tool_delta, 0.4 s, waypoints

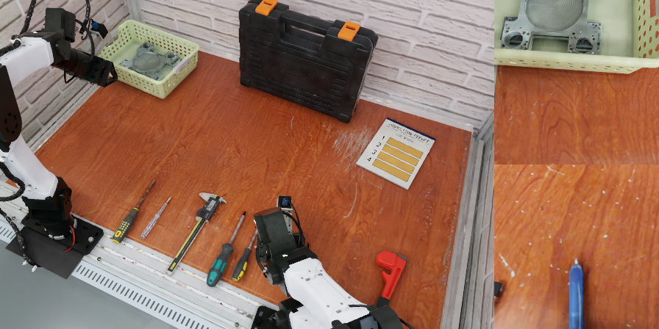R 76 868 429, 6 77 64, 99 0 -10, 8. L -388 728 853, 26 79 55, 90 0 -43, 65. Camera 882, 0 80 60, 100 0 0

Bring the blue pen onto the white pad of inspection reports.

R548515463502494490492 L500500500500500500501
